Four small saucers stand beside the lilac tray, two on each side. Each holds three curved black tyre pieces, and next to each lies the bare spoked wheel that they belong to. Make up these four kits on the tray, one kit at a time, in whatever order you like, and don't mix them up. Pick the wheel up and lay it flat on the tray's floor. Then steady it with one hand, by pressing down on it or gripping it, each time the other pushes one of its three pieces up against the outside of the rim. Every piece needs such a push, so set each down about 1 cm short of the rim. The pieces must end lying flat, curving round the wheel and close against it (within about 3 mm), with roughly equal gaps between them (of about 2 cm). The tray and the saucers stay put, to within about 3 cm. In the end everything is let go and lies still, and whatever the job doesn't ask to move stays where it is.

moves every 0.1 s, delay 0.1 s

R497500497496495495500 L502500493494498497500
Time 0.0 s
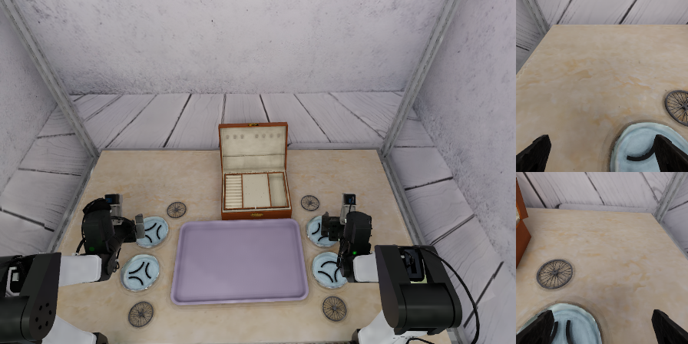C549 R564699382510543590599491494093 L397701379487550586599505512092

R493499494492490489500 L505499486487497494500
R487497490490486485500 L509497475482495491500
R482494488490483483500 L511494469481494490500
R478495487490481483460 L513501458478492490492
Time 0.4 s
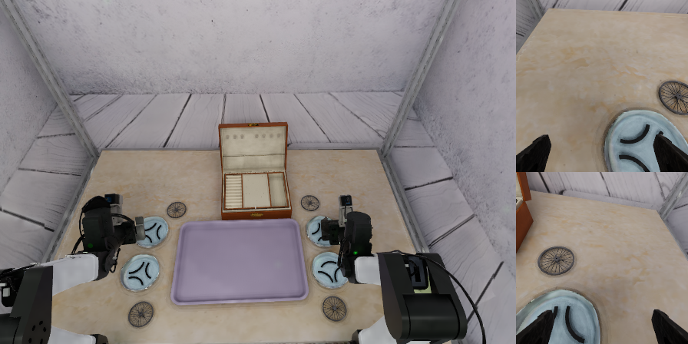C549 R563700379508549587598481502093 L399700374489559580599500513092

R475498485489480483460 L513510450475491490492
R481499489491484488460 L508512459479492493500
R481499489492484488460 L506509459479492494500
R480498488492483488460 L507505458479491494500
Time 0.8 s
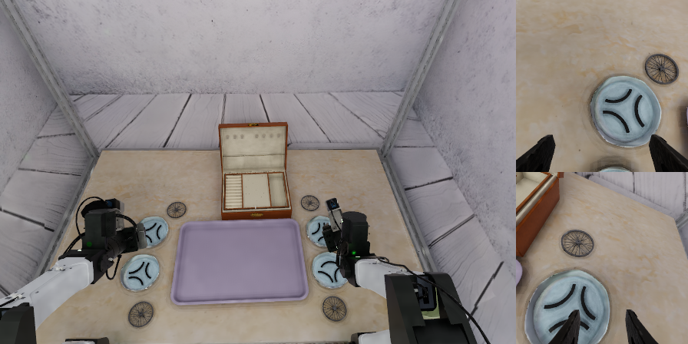C549 R557700374502557582592468520034 L404701363492574567598494518085

R481496490494485490476 L506500466484492495500
R480494490495484490495 L508498463484492495500
R479494488495482489500 L508501458481490495500
R482494491496485491500 L506500465484492497500
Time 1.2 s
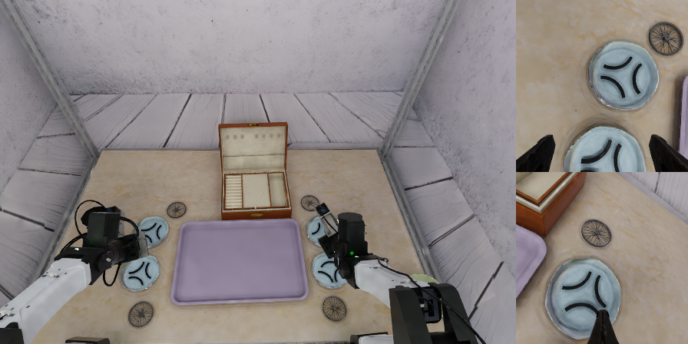C549 R552701369497563578584460536000 L408701352494584554597491525085

R481493490496483491500 L507499462483491497500
R479494488495481490500 L507499458482490497500
R481493491496484492500 L504498465485491498500
R480493489496482492500 L506497462484490497500
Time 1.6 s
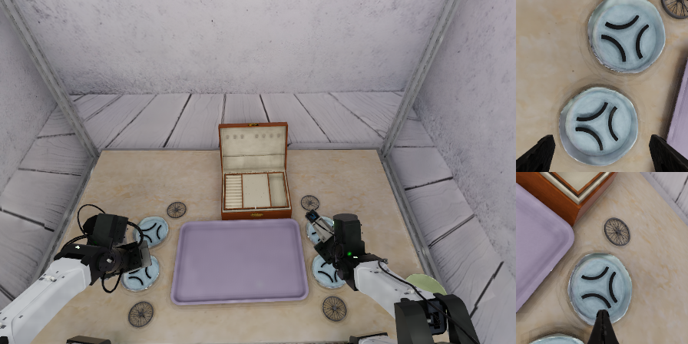C549 R547701365492568573573454551000 L412702342496592539595491531085

R479494487496481491500 L507497458482489497500
R481494489497483493500 L506497464484491498500
R479493488498481493500 L508497460483491498500
R479494487497480492500 L510498456481490497500
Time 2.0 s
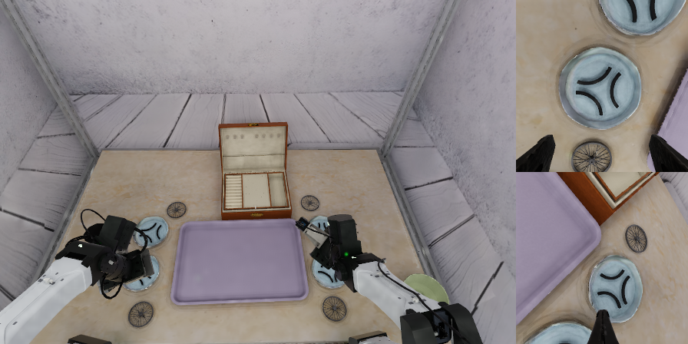C549 R543701361486572568560451564000 L416702332496597525592494538085

R481493490498483494500 L508498462484491497500
R479492489498481494500 L509502461483490497500
R480493488498481494500 L508505461483490498500
R481493488499482495500 L507505464484491498500
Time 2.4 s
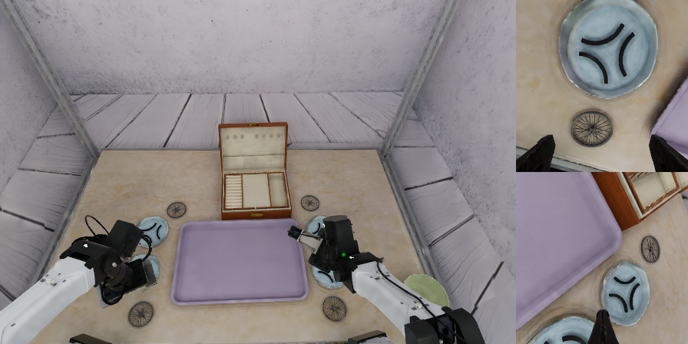C549 R538701357481576563545450574000 L419703323498599511589496545085

R480492488499482496500 L504512470487493499500
R481492488499482496500 L500518476490495500500
R480492489499482497500 L499521480492496501500
R484492492500486498500 L500515486495497501500
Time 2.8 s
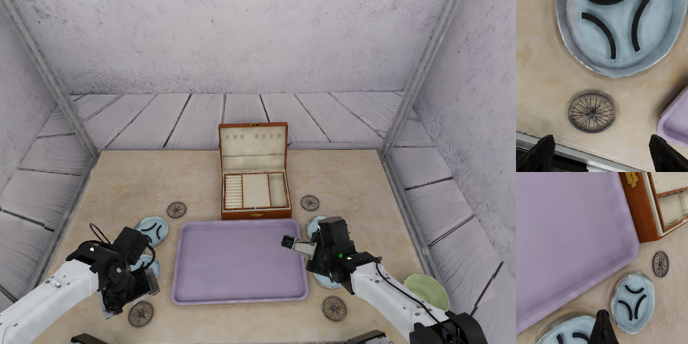C549 R534701353476578558529449581000 L421706316500600502587499549085

R486492493500487499500 L500510492497498501500
R486492494501488499500 L499507495498498501500
R486491494501488499500 L498507494497498501500
R485491494501488500500 L498507493496499501500
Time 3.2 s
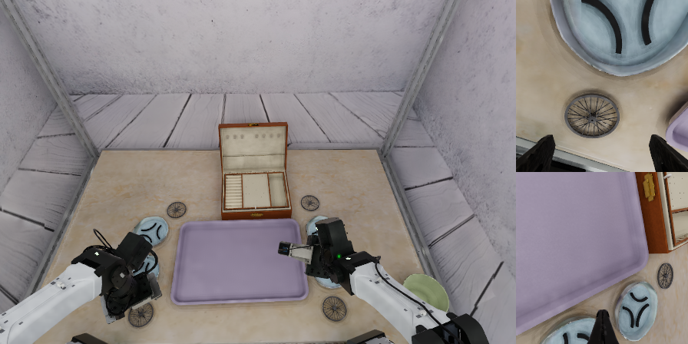C549 R531701350473580554518449584000 L422709315500600502586499550085

R486491494501489500500 L497507493496499501500
R486491494501489500500 L497507493496499501500
R488491496501491500500 L497505492497499501500
R491491498501494501500 L498503492497500501500
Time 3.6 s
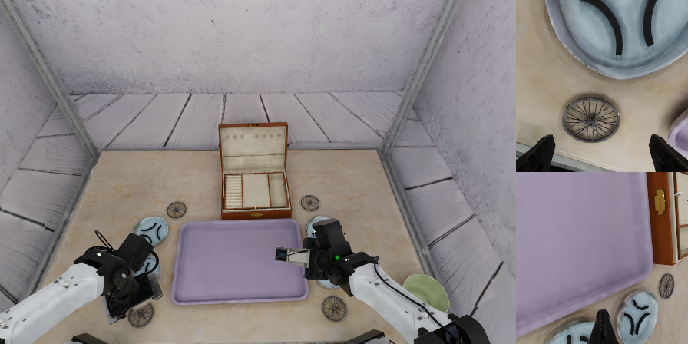C549 R529702348470580551509449586000 L422711315500600502586499551085

R493490500501496502500 L498502492497500501500
R493491501501497502500 L497501492497499501500
R493491501501497502500 L497502492496499501500
R493490501501497502500 L497501492497499501500
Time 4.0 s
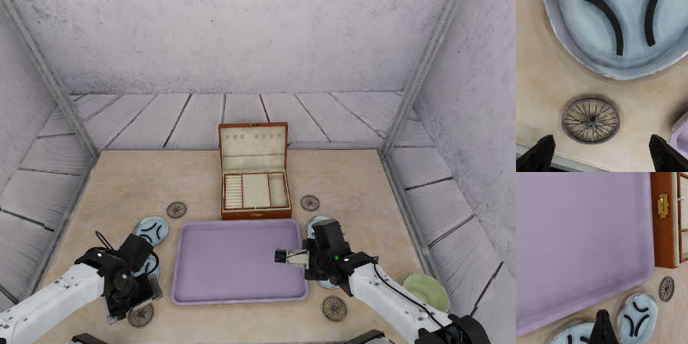C549 R528701348469581551507449586000 L422711315500600502586499551085

R494492501501498502500 L498501493497500501500
R497495500 L498501494
R499499499 L499500497
hold
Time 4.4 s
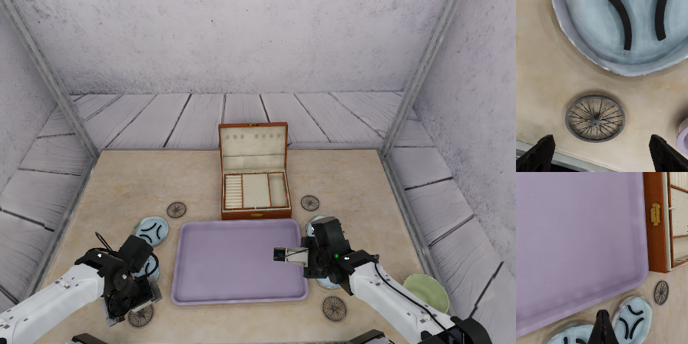C549 R527699348467580551506448585000 L421712314500600499586501551085

hold
hold
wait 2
R493500494500492499500 L499505501
R485500488500484497500 L497511501
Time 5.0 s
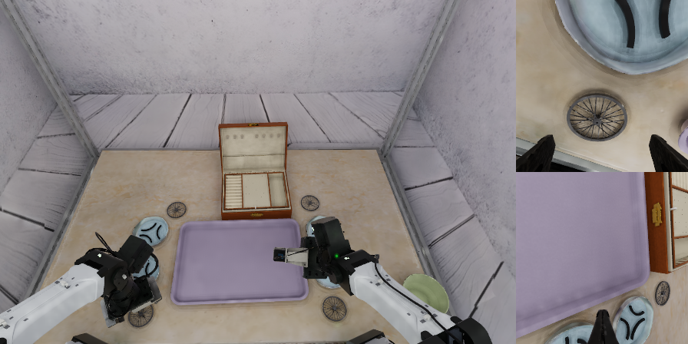C549 R526699348466580550506449586000 L421712313499600499586501551085

R479500482501478496500 L498516501
R477500479501475495500 L499518503
R478501478502474495500 L501517506
R478502478502473496500 L502517508503500499500
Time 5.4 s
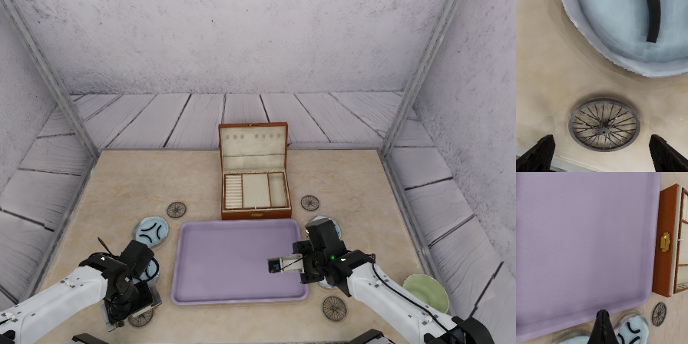C549 R520699343459580543486448584000 L420716311498600496586504551085

R478503477503473497500 L502513508503500499500
R477503477503473497500 L502510508503500499500
R500500500500500500500 L500500500500500500500
R500500500500500500500 L500500500
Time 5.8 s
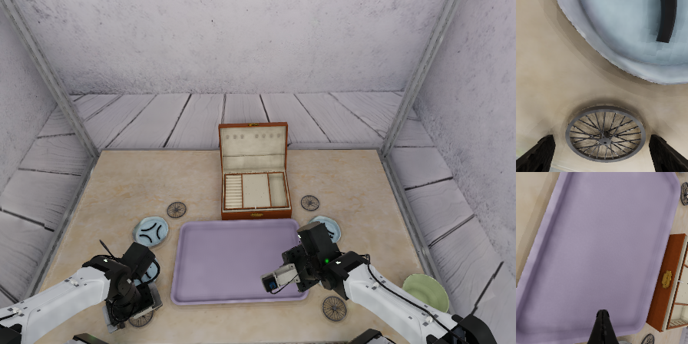C549 R514699337452580535464446576000 L420718311498600495586504551084

R503500502
hold
hold
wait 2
R496500496501493499500 L500501502502500499474
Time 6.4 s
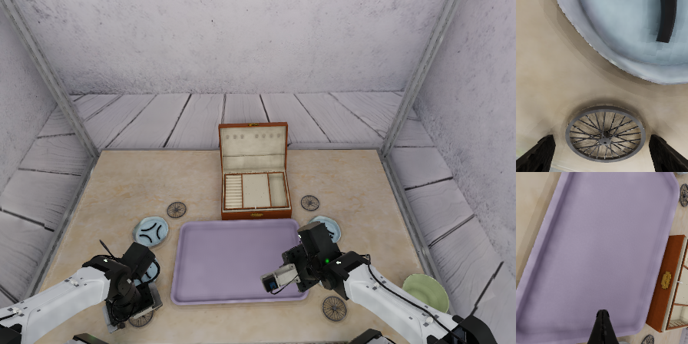C549 R514698337452580535465446576000 L420718311498600495586504551084

R493499492502486499500 L500501504504501499474
R485501485504480499500 L500502504504501499487
R480504479504476499500 L500501503504501499495
R483513480504474499500 L500501503503500500495
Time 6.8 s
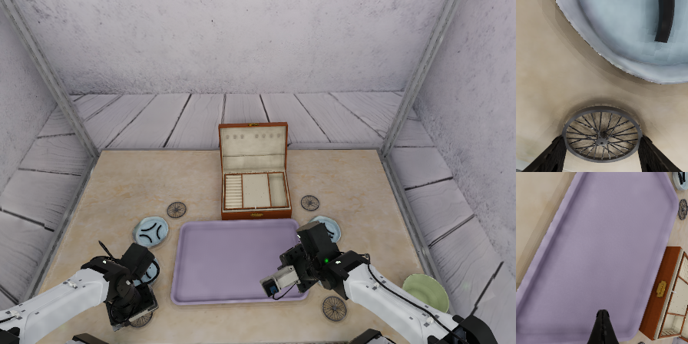C549 R512698335448579532456443570000 L420718311499600497586502551064

R489521486504474500500 L500500503502500500495
R495525491505475501500 L500498503502501500505
R498524492505474502500 L499495503
R499514494505481502500 L500483503
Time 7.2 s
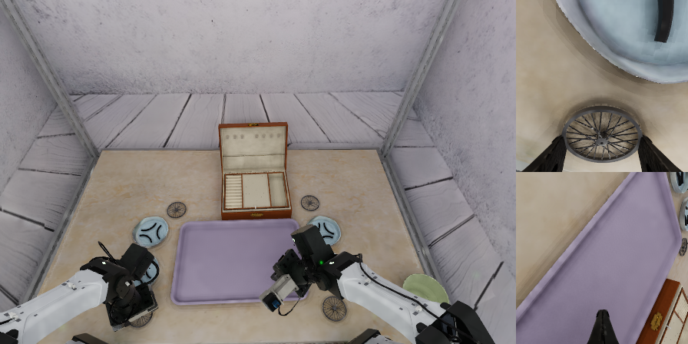C549 R508702332442579522440441554000 L420718311499600498586502551064

R498508495503487502500 L500471503
R498506494501492502500 L503465507
R500507494499496501500 L506466509
R502508494 L515475514
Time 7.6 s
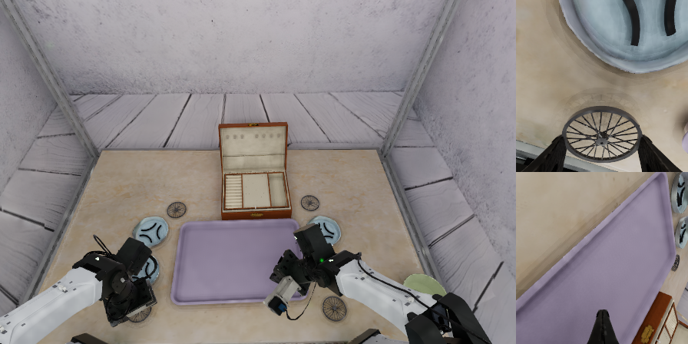C549 R507703332438576518435437543000 L421711313500600500586500551064

R503508494 L523482520
R503508495 L523488522
R502506496 L525492526
R501503498 L528493530503497500500
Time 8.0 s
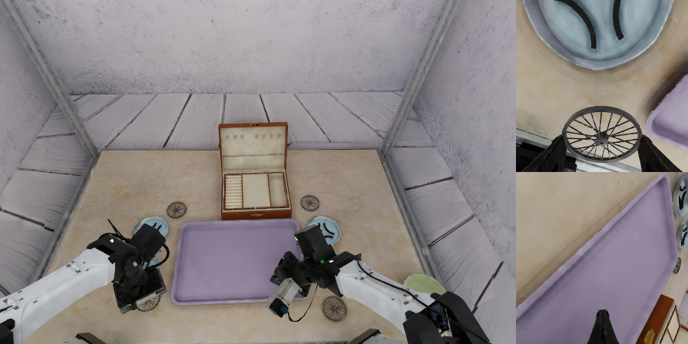C549 R508704331438576516435438543000 L428706318499600497587503549064

L533495534503498499500
L535496538504498499500
L535496539504498499500
L535496538504498499500
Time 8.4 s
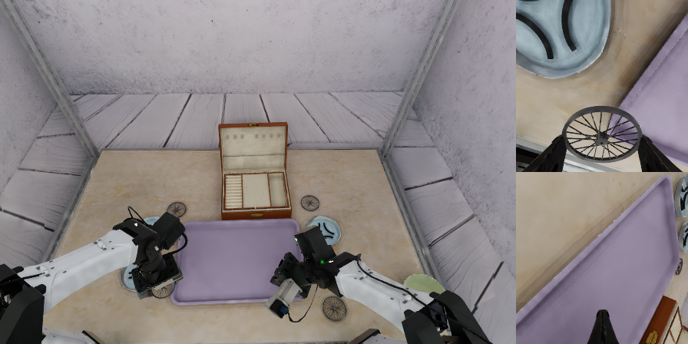C549 R508705330438577516435438543000 L437706327498600496587504550064

L536496537504498499500
L535497536503498499500
L534497536503499499500
L534498535
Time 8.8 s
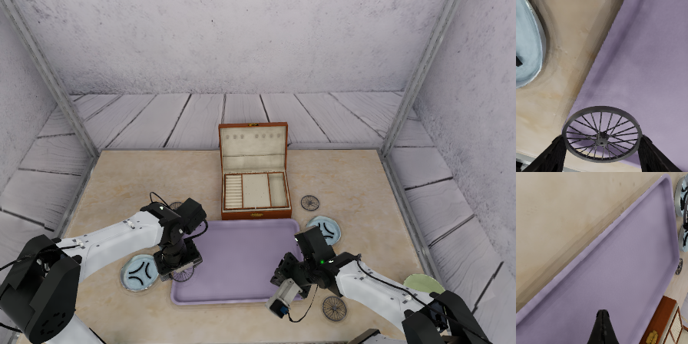C549 R508705330438577516435438543000 L448706338499600497586502551064

L533497533
L532498531
L531499530
L530500528
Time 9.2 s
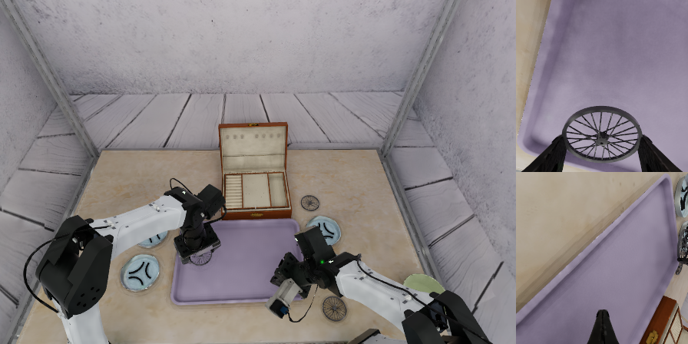C549 R508705330438577516435438543000 L459705349500600499586500551064

L528501525
L519501517
L514505512
L510509509
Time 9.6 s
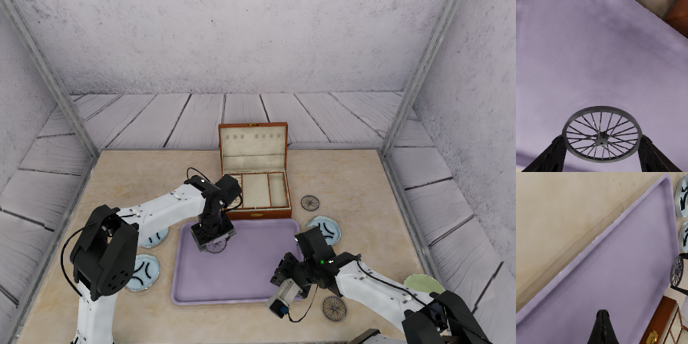C549 R508705330438577516435438543000 L468706358501600500586499551064

L510511510
L509511509
L508508509
L506504507
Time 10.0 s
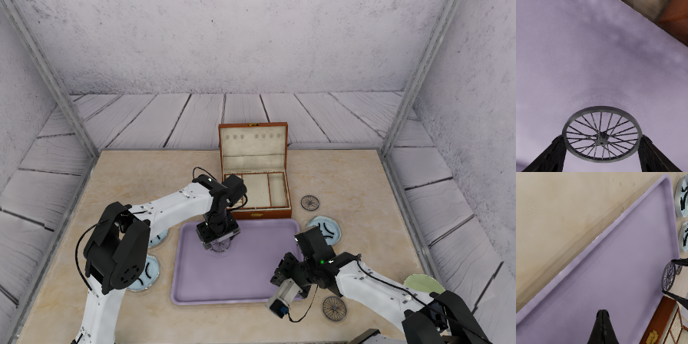C549 R508705330438577516435438543000 L471709360500600498586501551064

L504505505
L503507502
L502510502
L502513502
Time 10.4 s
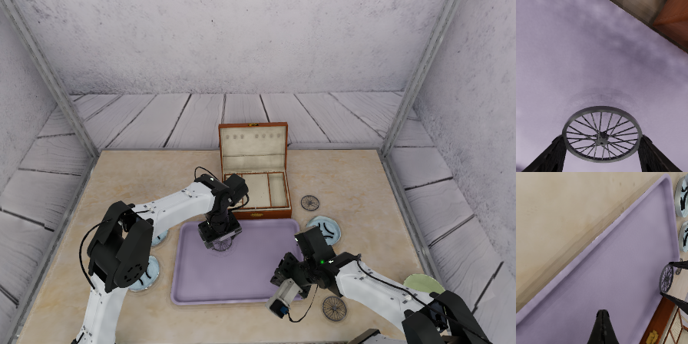C549 R508705330438577516435438543000 L472710361500600498586501551064

L502513502
L501512501
L501509501
L501507501
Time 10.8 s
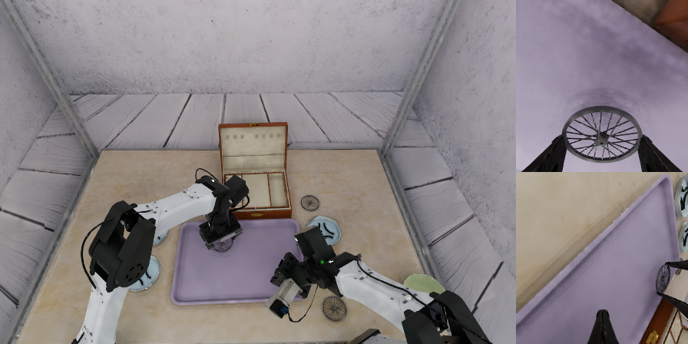C549 R508705330438577516435438544000 L472712361500600499586501551063

L501507501
L501507501
L500506501
L499504501
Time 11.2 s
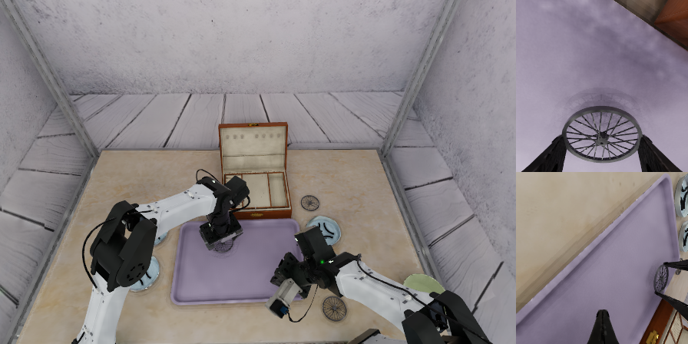C549 R508705330438577516435438544000 L472713361500600498586501551063

hold
hold
hold
L499504499
L500509496500499502500
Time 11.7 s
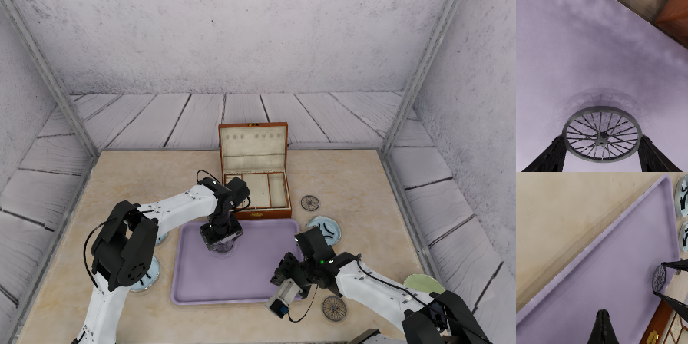C549 R508705330438577516435438544000 L472714361500600499586501551063

L500511497
L501511498
L501507501
L500503502
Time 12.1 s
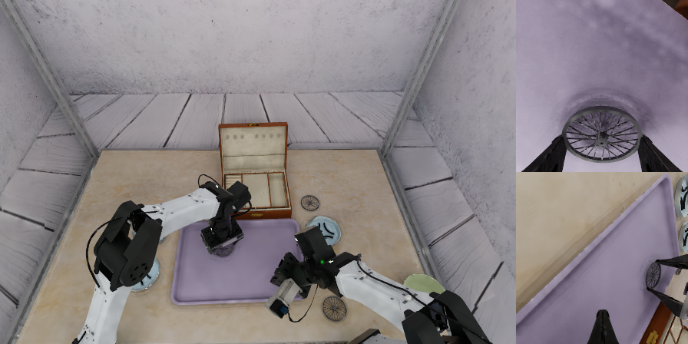C549 R508705330438577516435438544000 L472717360498600498586503551063

L500500502
L500500502
hold
hold
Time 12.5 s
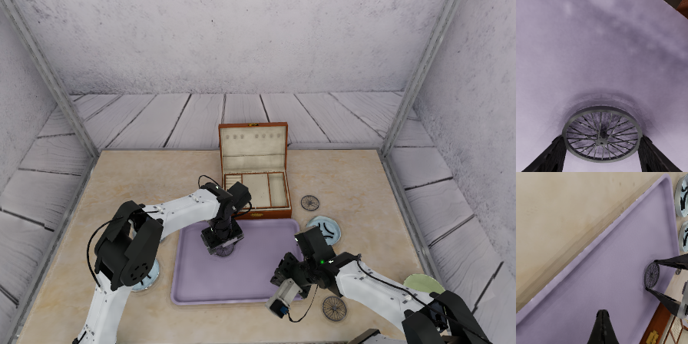C549 R508705330438577516435438544000 L473717360498600498586502552063

L500501500500500500517
L500503500500500500517
L502491502502500499511
L503479504503500498500
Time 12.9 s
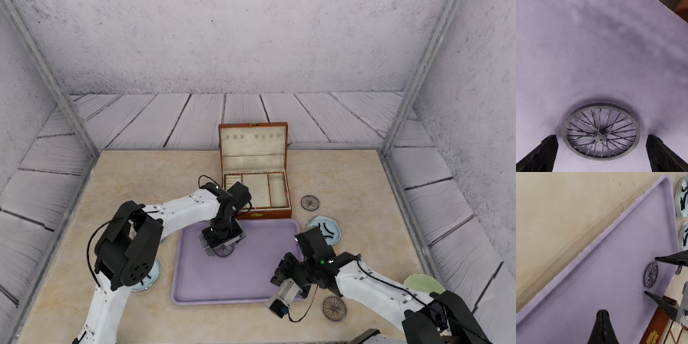C549 R508705330438577516435438544000 L473717361498600499586502552079

L501477501501500499500
L500475499500500500500
L495469497500496500500
L489465495500491499500
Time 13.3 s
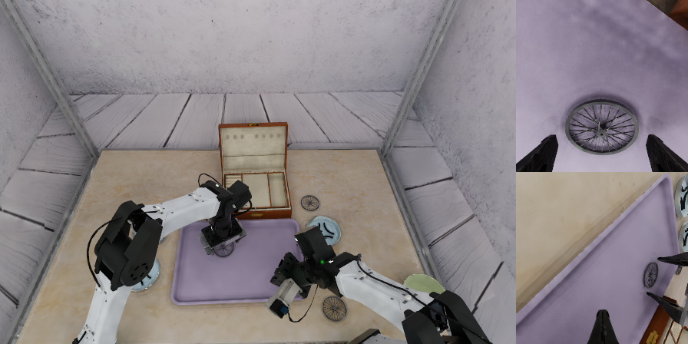C549 R508705330438577516435438544000 L472716360497600498585503552079

L476465491501488499500
L467466487502487498500
L462472486502488498500
L461480488502489498460
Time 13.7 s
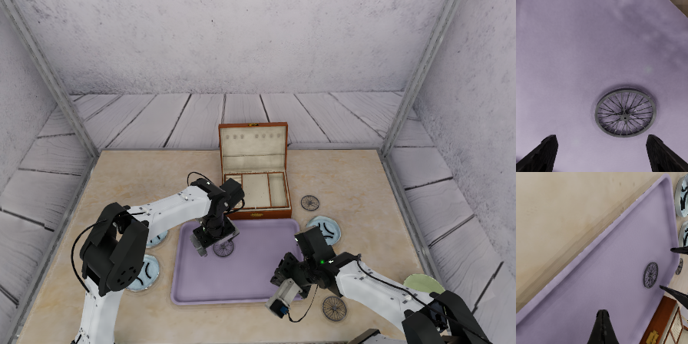C549 R508705330438577516435438544000 L466710356497600497580505560079

L462485489503490498460
L461488488503490498464
L473487494504493497484
L474486496505493497491
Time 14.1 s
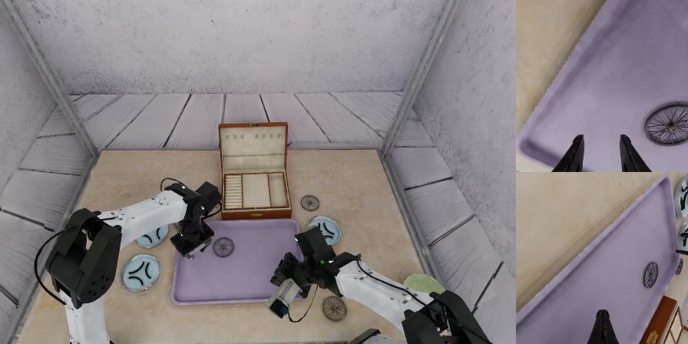C549 R508705330438577516435438544000 L452708350496600494573507568029

L471488495505493497500
L462490489504491497500
L471489493504493497500
L472488494504494497500
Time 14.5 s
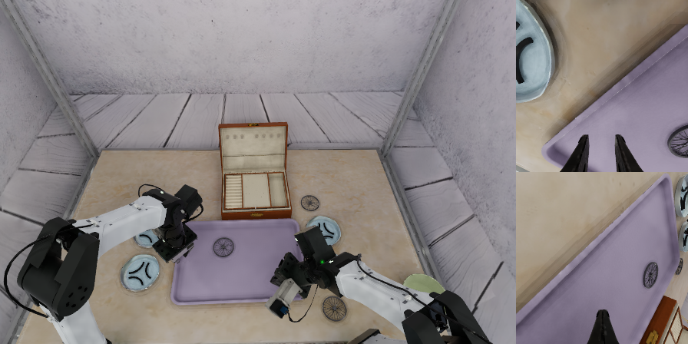C549 R508705330438577516435438544000 L441708347497600495566506575024

L471490494504495497500
L462491489503493498500
L472491491503495498500
L473491492504496498500
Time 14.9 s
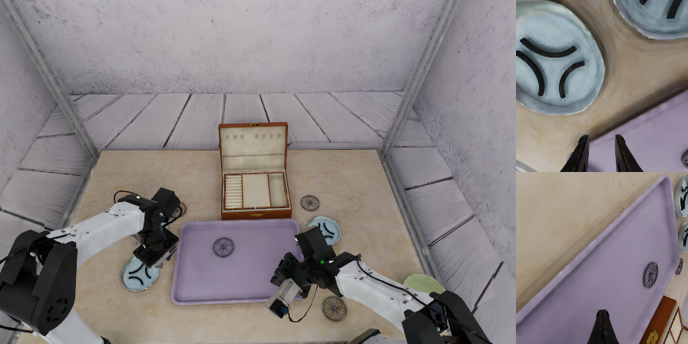C549 R508705330438577516435438544000 L430707343497600496559505581024

L470493490503496498500
L464494488503495498500
L471494491503496498500
L480498494503497499500
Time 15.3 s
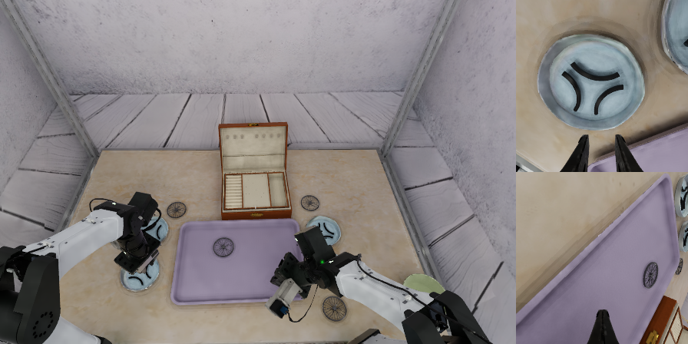C549 R508705330438577516435438544000 L420707339498600496552504586024

L485503496503497499500
L486506496503497499500
L487504498504497499500
L490501501505498499500
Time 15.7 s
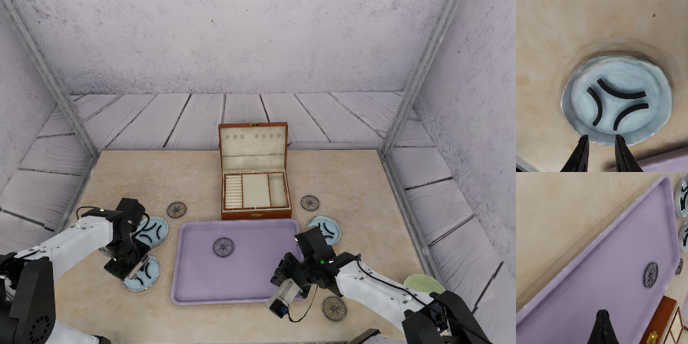C549 R508705330438577516435438544000 L414710336498600495547506588024

L494497504505499499500
L497498504504498499500
L499500504504497499500
L499503503504495499500
